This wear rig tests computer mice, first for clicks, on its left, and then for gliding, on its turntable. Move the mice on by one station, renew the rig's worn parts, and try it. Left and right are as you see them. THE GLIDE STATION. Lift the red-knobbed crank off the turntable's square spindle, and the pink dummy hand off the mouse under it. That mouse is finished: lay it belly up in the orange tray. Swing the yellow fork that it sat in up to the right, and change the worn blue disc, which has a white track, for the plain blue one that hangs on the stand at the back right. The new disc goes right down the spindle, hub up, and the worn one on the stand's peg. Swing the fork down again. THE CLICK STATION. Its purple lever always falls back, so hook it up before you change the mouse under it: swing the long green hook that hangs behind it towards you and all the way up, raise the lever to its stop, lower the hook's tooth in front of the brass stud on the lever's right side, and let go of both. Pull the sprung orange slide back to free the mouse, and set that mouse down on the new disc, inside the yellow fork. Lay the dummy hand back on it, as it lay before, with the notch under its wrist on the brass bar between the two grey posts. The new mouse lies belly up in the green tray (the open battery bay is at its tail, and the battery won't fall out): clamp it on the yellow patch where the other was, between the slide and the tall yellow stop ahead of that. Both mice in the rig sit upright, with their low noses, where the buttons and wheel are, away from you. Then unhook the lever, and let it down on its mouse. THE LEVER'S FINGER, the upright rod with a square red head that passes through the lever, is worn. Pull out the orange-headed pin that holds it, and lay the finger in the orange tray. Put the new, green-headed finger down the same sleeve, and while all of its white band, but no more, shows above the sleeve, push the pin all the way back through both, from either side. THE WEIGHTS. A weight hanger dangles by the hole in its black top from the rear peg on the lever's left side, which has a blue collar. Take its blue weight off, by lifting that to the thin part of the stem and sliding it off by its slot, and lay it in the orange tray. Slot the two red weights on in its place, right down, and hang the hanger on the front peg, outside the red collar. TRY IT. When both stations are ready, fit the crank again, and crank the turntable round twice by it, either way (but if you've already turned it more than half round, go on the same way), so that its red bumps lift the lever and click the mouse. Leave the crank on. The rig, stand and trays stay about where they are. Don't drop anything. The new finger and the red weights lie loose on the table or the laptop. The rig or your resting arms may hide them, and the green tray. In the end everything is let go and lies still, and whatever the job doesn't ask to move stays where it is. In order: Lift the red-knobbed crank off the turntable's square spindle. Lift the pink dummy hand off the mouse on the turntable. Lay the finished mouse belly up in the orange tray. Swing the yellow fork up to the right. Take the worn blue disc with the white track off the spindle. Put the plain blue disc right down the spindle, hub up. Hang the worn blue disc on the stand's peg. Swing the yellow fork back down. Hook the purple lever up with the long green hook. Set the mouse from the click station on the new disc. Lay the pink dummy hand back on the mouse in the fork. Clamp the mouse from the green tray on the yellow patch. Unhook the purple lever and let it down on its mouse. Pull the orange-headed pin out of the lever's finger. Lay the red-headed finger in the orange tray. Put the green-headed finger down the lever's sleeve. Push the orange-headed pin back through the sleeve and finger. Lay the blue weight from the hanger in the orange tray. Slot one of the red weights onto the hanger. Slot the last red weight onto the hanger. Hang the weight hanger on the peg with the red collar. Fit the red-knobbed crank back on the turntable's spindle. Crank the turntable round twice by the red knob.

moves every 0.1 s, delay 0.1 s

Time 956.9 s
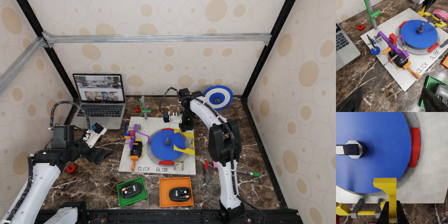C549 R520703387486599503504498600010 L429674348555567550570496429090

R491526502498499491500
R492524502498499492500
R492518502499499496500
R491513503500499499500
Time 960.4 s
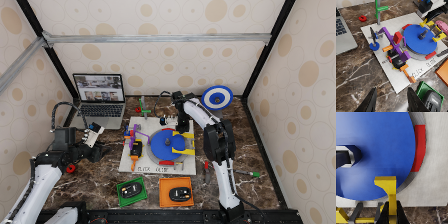C549 R519707387495600503504497600010 L430678348556565551579476444047

R492515502499500501532 L506504505482471468500
R495510500499500501532 L506504505482471467500
R498510501499500500519 L506503506482470467500
R501510503 L506503506482470467500
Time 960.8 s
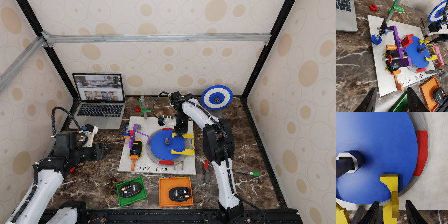C549 R517707386493600502504498600041 L431681348558559557580445475047

R508496504 L505503506482470467500
R514484504500499498500 L503504507482469468500
R515474507503498499500 L502505508482468468500
R512467511506497502500 L501505509482468469500
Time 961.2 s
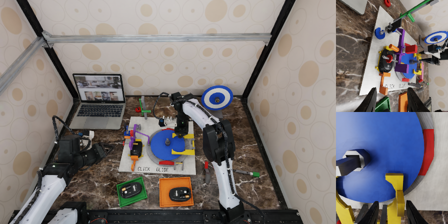C549 R517706385494600499504501600041 L434684348558553562562422509047

R501471516513494507500 L500505509482468469500
R490476520518492511500 L499504510482468470500
R479482525523490515500 L499504509484469472500
R473486531526489518500 L498504509485471473500
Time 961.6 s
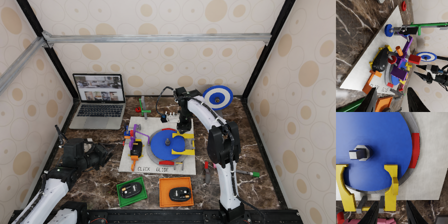C549 R518698386487599506500494600041 L436686348555549568531413539047

R467486537529488520500 L501507515489476479500
R462483543533488522500 L505511521492481484500
R457478546537487525500 L510514528496488491500
R452473548540486528500 L512518532499491495500
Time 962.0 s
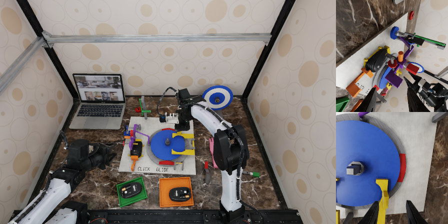C549 R510697390468592522495475597041 L439689351550548572505415553047

R449471549543485530500 L511514531502493497500
R447469550544484531500 L511508530505494498500
R449472548544485530500 L510502529507495498500
R452474545543486528500 L509503528507496499500
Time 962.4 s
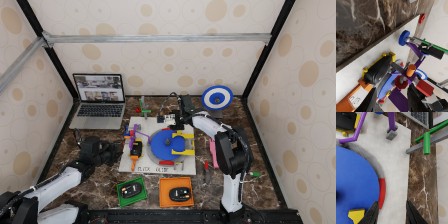C549 R497696399442571540494447585041 L443697359549552570502419558047

R454484543536490523500 L506499522506496499500
R457497540528492517500 L503496515505497499500
R460501537520496512500 L500493509504497500500
R462499536515499508500 L500492508504498500500
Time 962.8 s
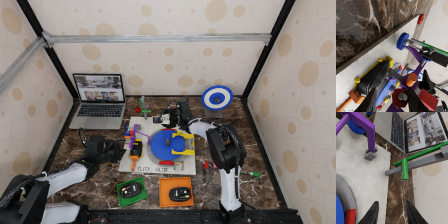C549 R484696408426547548498427568041 L445699363548549572500417556047

R465492536513501507500 L500494507503498500500
R469492534511502506500 L500494507503498500500
R475499532509504504500 L500494506502498500500
R479506530507504502500 L500495506502498500500
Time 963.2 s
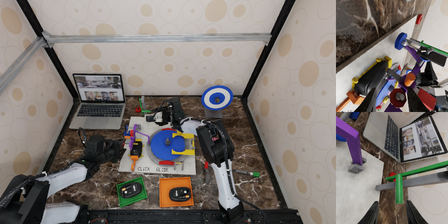C549 R473695415421540547499422563041 L445699363548549573500417555047

R487507524506505502500 L500495506502498500500
R493504519505505501500 L500495506
R499503515504506501500 L500495506502498500500
R500501516505506501500 L500495506
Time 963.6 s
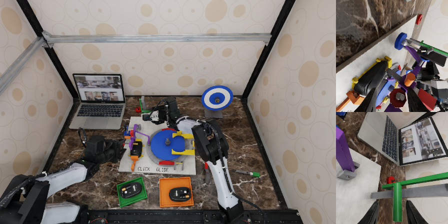C549 R469697418421539547499422562041 L445699363548549573500417555047

R500501515505505501500 L500495506
R499501515505505501500 L500496505
R499501515505505501500 L500496505
R499501515505505501500 L500496505
R499501515505505501500 L500496505
R499501515505505501500 L500496505
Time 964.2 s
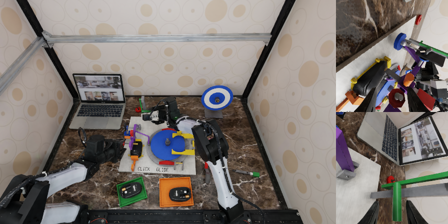C549 R469697418421539548499422562041 L445699364548548573500417555047

R499501513504504501500 L500496505
R500499509504503501500 L500496505
R500497505503502501500 L500496504
R499495503503501502500 L500498502
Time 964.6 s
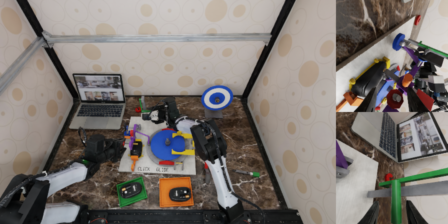C549 R469698421423538551501420561041 L445698364547548574499416555047

R499496503 L500499501
R499497502
R499498501
hold
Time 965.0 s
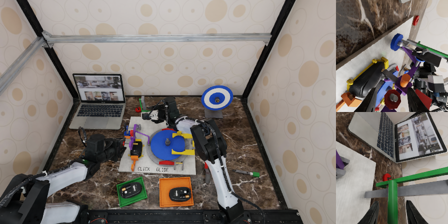C549 R469697422423537552502420559041 L445698365547547574499416554047

hold
hold
R500499501501500500495 L500500500500500500495
R500500501501500500495 L500500500500500500495
R500500500500500500495 L500500500500500500495
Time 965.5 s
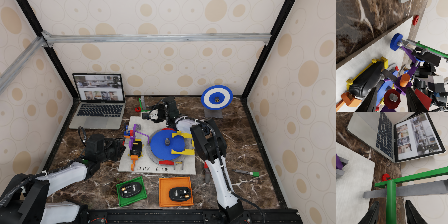C549 R469697422423536552503419559039 L445698365547547575499416554043

R500500500500500500495 L500500500500500500495
R500500500500500500495 L500500500500500500495
R500500500500500500495 L500500500500500500495
R500501500500500500495 L500500500500500500495
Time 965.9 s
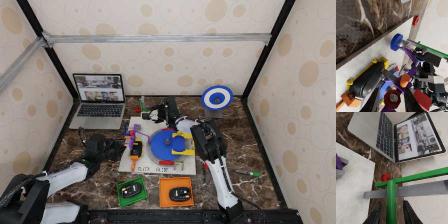C549 R469697422423536552503419559032 L445698365547547575499416554036

R500500500500500500495 L500500500500500500495
R500500501500500500495 L500500500500500500495
R500500501501500500495 L499500500500500500495
R500500500500500500495 L500500500500500500495
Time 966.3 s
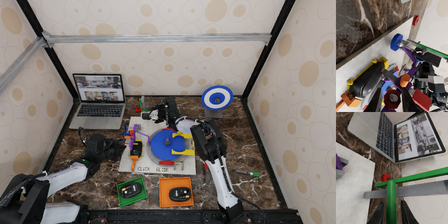C549 R469697422423536552503419559025 L445698365547547575499416554029

R500500500500500500495 L500500500500500500495
R500501500500500500495 L500500500500500500495
R500501500500500500495 L500500500500500500495
R500501500500500500495 L500501500500500500495
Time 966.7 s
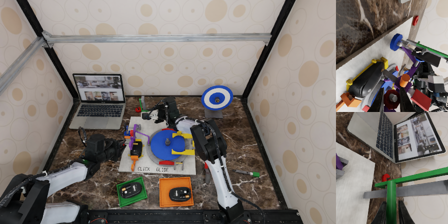C549 R469697422423536552502419559018 L445698365547547575499416554023

R500500501501500500495 L500501500500500500495
R500499501501500500495 L500501500500500500495
R500499501501500500495 L499501500500500500509
R500499501501500500495
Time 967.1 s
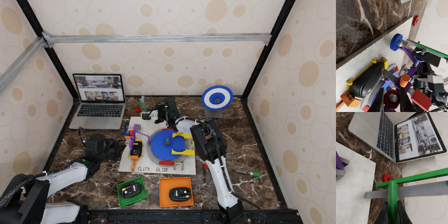C549 R469698422423536552502420559014 L445698365547547575499416554023

R500499501501500500509
R499491488501499501500
R498482476500498502500
R498482475
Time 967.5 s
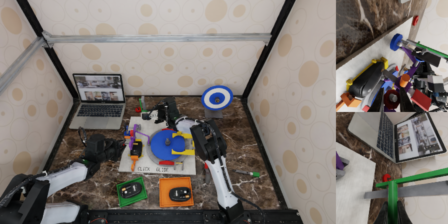C549 R469697421423536552503419559014 L445698365547547575499416554023

R498480468498498501500
R498477465497498501500
R498470461497498501500
R498465462497498501500
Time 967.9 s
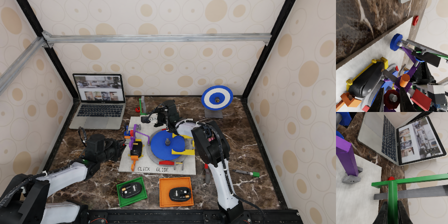C549 R468695412423537551503422562015 L445698365547547575499416554023

R499460466497498502500
R499456469497499502500
R499448476499499503500 L501494503498500500500
R499441481501499504500 L501487506
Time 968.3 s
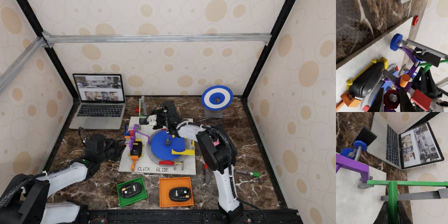C549 R468688403423541549503426567015 L445698365547547575499416554023

R499445486503499504500 L502486507497500500500
R499440488503498505500 L502480510498500499500
R498435488502497505500 L503473513499501499500
R501428494502497505500 L503467516499501498500
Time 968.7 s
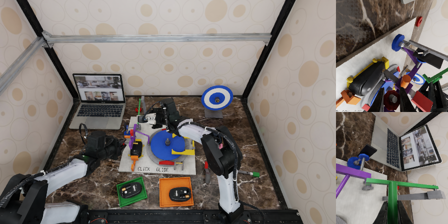C549 R468683400423543547503429570015 L446697366546553571500420559023

R504421499502498506500 L503464518500500498500
R504429501505499506500 L502470515
R502436508505499506500 L502474515500501498500
R502446515503500505500 L502474516497501499500
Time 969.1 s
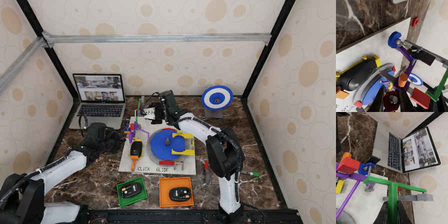C549 R467674399423547543501433575014 L446690369545556569500422563024

R503460513502500504500 L502470520495501499500
R502474510503500503500 L502469522495501499500
R502488504503500502500 L501473521493501499500
R502487505504501502500 L501478518491501499500
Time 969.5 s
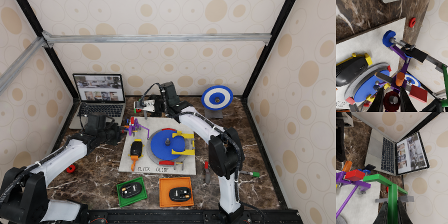C549 R467665401422545543503433575015 L446683375545561565500427568024

R502487505504501502500 L500481517490501499500
R501487505504501501500 L500482517490502500500
R501487505504501501500 L500484516489502500500
R502487505504501501500 L500486516489502500500
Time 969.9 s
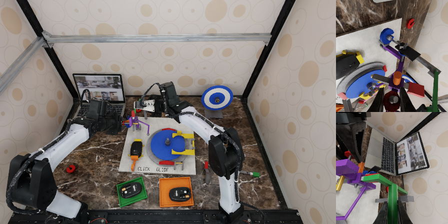C549 R467665401422545543503434575015 L447677383545567559499434575024

R503487506504501502500 L500488515488502500500
R503487506504501502500 L499490513487502500500
R502487506504501502500 L499491513487502500500
R502487505504501501500 L499493512486502500500
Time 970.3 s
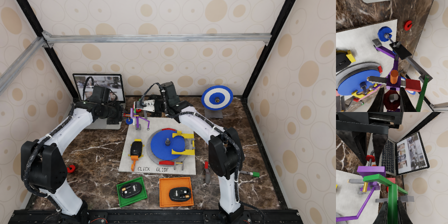C549 R467665401422545543503434575015 L447673392544573552499442582023

R502487505504501502500 L499495505490502499500
R502487505504501502500 L499494505497502499500
R503487506504501502500 L498493506502501498500
R502487506504501502500 L498493506503501498500
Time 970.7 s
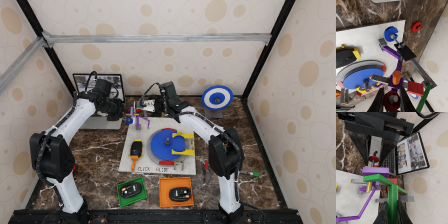C549 R467665401422545543503434575015 L447673392543580542501453588024

R502496502504501501500 L498492506503501498500
R501505498504501500500 L498492506503501498500
R502514496504501500500 L499492506503501498500
R503522495504501499500 L498493506503501498500
R503527495503501498500 L498493506503501498500
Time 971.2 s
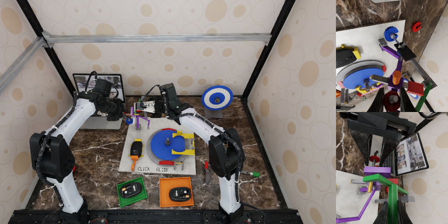C549 R467666401421543544503432573015 L447673392544580542501453588024

R504530496502501497500 L498492506503501498500
R504529497502502498500 L498492506503501498500
R504527499503502498500 L499492506503501498500
R505519500502501498500 L498492506503501498500
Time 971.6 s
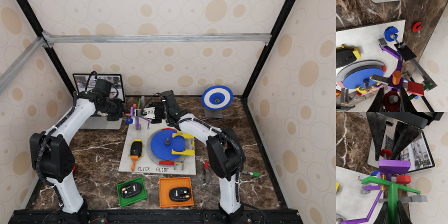C549 R467673399421542545503430572014 L447673392544580542501453588024

R505518499500501497500 L498492506503501498500
R505518499499501496528 L498494503503501498500
R505518499498501496528 L499496500503501498500
R511509494498500496516 L499497497503501498500
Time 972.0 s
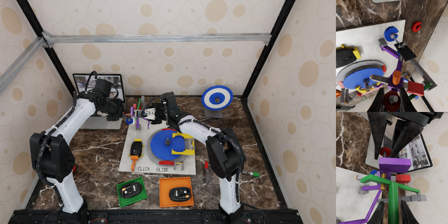C549 R467674400422541547505429570033 L447673392544580542501453589024

R516498490 L498498496503501498500
R519492487 L498498494503501499500
R517488487 L498498494
R517481488 L498499493
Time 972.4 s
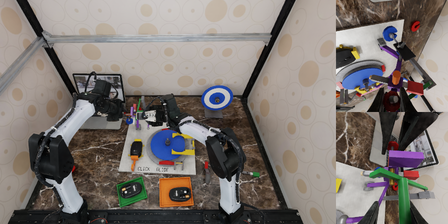C549 R468677398423544546503430572041 L447674392544578543501451587024

R516482489501499500500 L498500492
R516486488 L498500491
R515488488 L498500490
R514487488 L498501489
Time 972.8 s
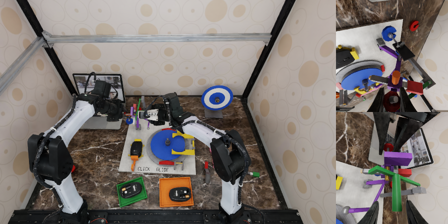C549 R471673397423543547504430571041 L447674392545578545500450587024

R513487488 L498501489
R513487488 L498501488
R512488488 L498501488
R511490489 L498501488
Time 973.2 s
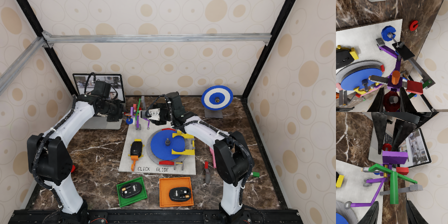C549 R473671396423543547504429571041 L447674392545577545500449586023

R509492490 L498501488
R508494491 L498501488
R507495491 L498501488
R507494491 L498501489
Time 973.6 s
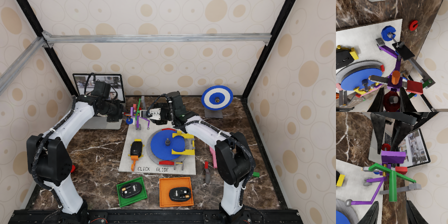C549 R474670396423543547504430571041 L447674392545577546500449586023

R507494491 L498501490497501500500
R507494491 L498501491497501500500
R507494491 L498500492497501500500
R507494491 L498500492497501500500
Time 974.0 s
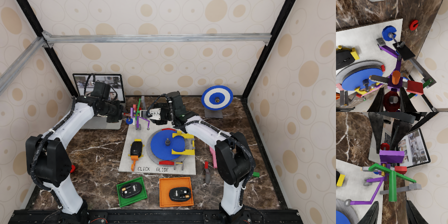C549 R474670396423543547504430571041 L447674391545577546501448586024

R507494491 L499500492497501500500
R506494493 L499500493
R504495496 L499500493
R501499498 L499500493
